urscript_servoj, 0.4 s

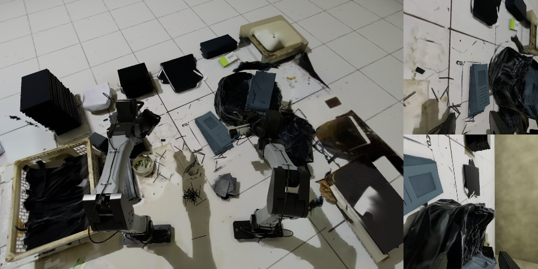R joints -8 91 52 13 -39 -99, 446 -187 199, 78 53 -33, 35 8 94, 53. L joints 0 87 79 -40 19 -46, 415 175 246, 63 -33 -70, 38 -66 65, 38. Camera -92 -11 987, 50 0 -87, -4 -100 -2
servoj([-0.1448, 1.5853, 0.9045, 0.2337, -0.6891, -1.7354]) # right
rq_move(108) # right
servoj([0.0017, 1.5189, 1.3837, -0.6965, 0.3382, -0.8033]) # left
rq_move(151) # left

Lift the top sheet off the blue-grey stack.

servoj([-0.1776, 1.7483, 0.7637, 0.5205, -0.7257, -1.7979]) # right
rq_move(107) # right
servoj([-0.0656, 1.4066, 1.2662, -0.6381, 0.4132, -0.9625]) # left
